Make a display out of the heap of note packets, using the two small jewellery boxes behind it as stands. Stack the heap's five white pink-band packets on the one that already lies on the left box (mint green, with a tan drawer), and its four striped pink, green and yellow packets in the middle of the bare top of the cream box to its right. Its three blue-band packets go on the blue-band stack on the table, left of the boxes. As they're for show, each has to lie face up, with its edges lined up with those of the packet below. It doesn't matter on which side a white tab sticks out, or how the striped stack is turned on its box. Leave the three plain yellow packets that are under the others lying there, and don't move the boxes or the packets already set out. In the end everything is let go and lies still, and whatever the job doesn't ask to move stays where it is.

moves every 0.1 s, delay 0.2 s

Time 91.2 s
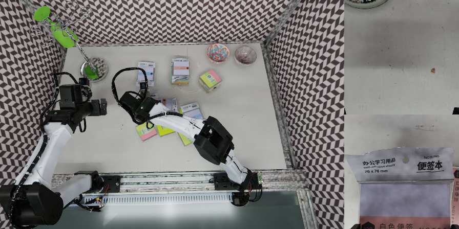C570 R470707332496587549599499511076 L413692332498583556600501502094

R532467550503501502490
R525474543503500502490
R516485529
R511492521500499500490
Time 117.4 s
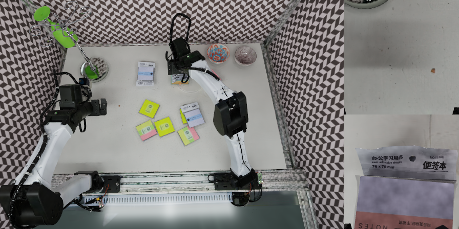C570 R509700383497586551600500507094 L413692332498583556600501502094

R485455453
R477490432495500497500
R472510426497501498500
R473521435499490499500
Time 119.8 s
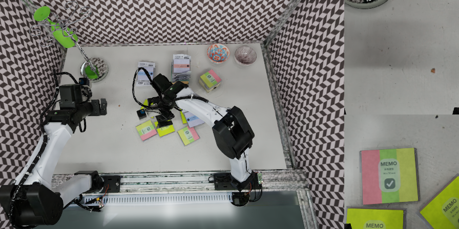C570 R476707318453586482457496590094 L413692332498583556600501502094

R499505490494496500500
R499505490494497500500
R498505491494498500500
R499505492495499499500
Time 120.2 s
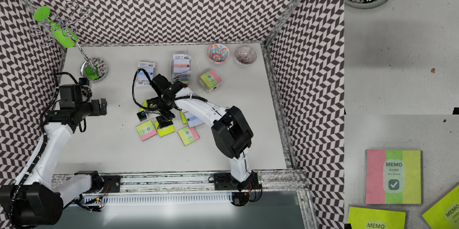C570 R476707318453586480453495588094 L413692332498583556600501502094

R499503495497499499500
R499501497
hold
hold
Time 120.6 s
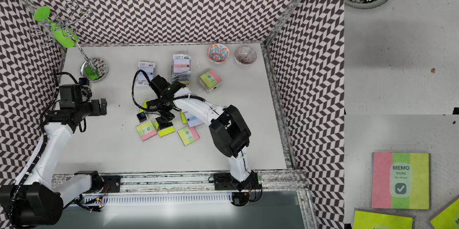C570 R475709316454585475451499587094 L413692332498583556600501502094

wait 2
R495502497
R490505494
R480512489500501500500
R474519486
R477526489500504500500
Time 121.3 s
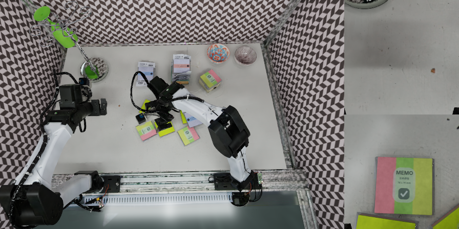C570 R474709313455585474450500586094 L413692332498583556600501502094

R484531494500505500500
R494530501500505499500
R498527505501505499500
R500521506501504499500
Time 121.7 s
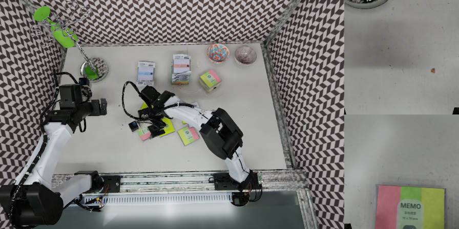C570 R466715307454584472448500586094 L413692332498583556600501502094

R502517505501504499500
R502513505501503499500
R503510504501503499500
R504509504501503499500
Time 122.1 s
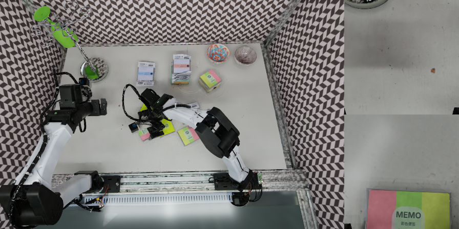C570 R465720308454584473449500586094 L413692332498583556600501502094

R505508503501503498500
R505507503500503498500
R505506503500503498500
R504506502500503498500
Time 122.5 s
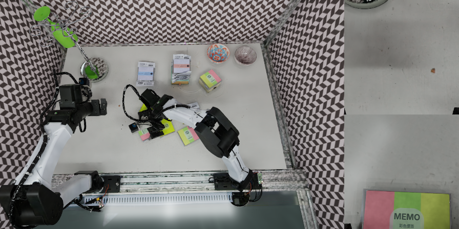C570 R465721308453584473450499586094 L413692332498583556600501502094

R504505502
R502502503
R501500503
R501500502
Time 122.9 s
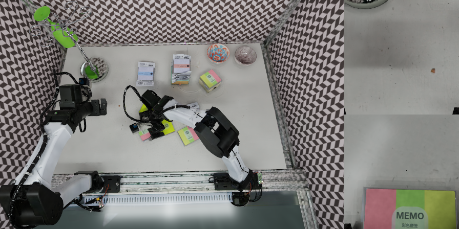C570 R466723308454585474451500587094 L413692332498583556600501502094

R500499502
hold
hold
hold
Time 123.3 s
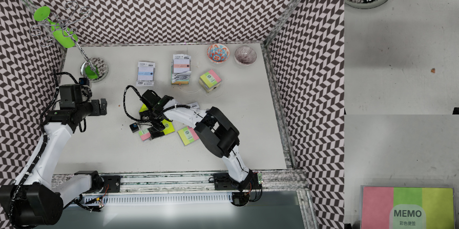C570 R466723308454585475452500588094 L413692332498583556600501502094

R500499500500500500474
R500499500500500500474
R500499500500500500485
R500499500500499500492
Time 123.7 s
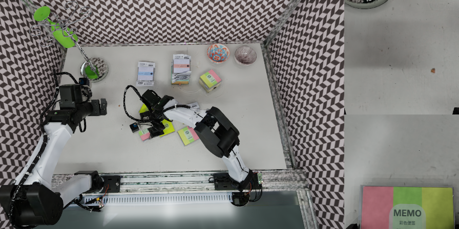C570 R466723309454585475452500588079 L413692332498583556600501502094

R500499499500499500492
R500499500500500500492
R499493500
R499486500
R502470502
R503454504501501501490
R521445515502511502490
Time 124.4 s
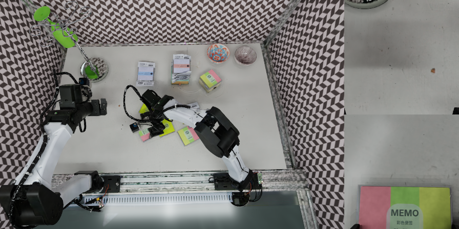C570 R466722308455585474452501588076 L413692332498583556600501502094

R539439525503519503490
R557449534502530502490
R565465538501537501490
R566483537500541500490
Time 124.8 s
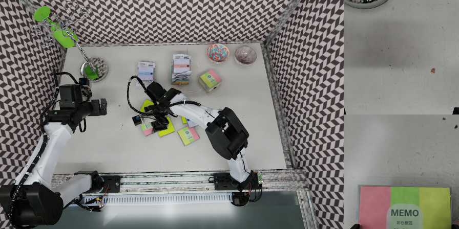C570 R471712312453585478459501591076 L413692332498583556600501502094

R563489538501542501490
R560486541503542502490
R559481545505543503490
R560480547506543503490
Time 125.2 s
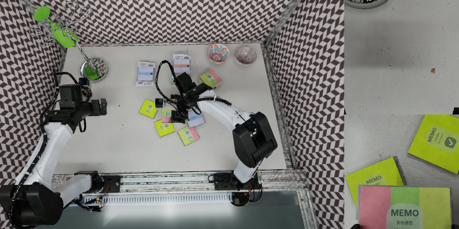C570 R497707326450587498504504600076 L413692332498583556600501502094

R561481547506543503490
R559483544506542502490
R557483541505540502490
R548483536506534502490
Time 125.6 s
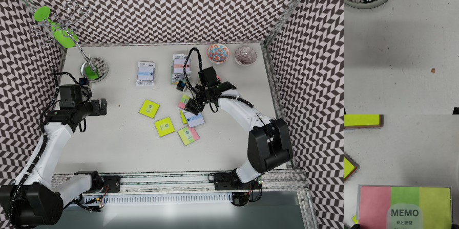C570 R518704340456587521548503588076 L413692332498583556600501502094

R542483532506529501490
R529483525507522501490
R520483521507517501490
R510482517507510501490
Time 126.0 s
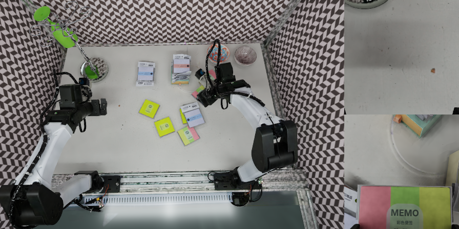C570 R535704349466588534575503566076 L413692332498583556600501502094

R504482513507506501490
R501482512508503501490
R500482512508502501490
R499482512508501501490
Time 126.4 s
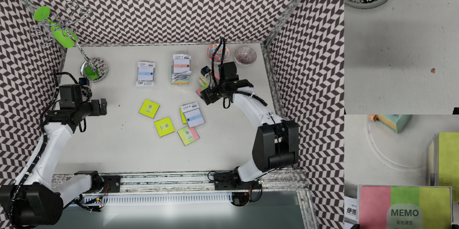C570 R539704351470588537581503558076 L413692332498583556600501502094

R499482511508501501490
R499483510507501501490
R499485508506501501490
R499489506504500501490
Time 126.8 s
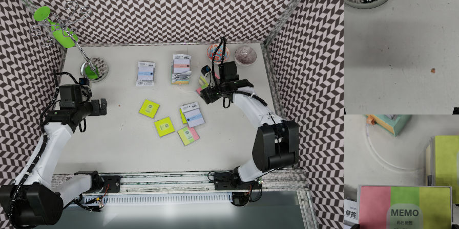C570 R539703352471587539582502558076 L413692332498583556600501502094

R499495503
hold
R500502498
R500503498
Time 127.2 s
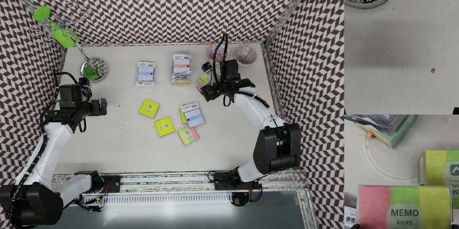C570 R538699354470585544582500557076 L413692332498583556600501502094

R500503498
R500502498
R500502498
R500502498
R500502498
R500502498
R499502498
R502503504
R504503509
R508503522
R510505532
R512510538498497500490
R513514536498497500490
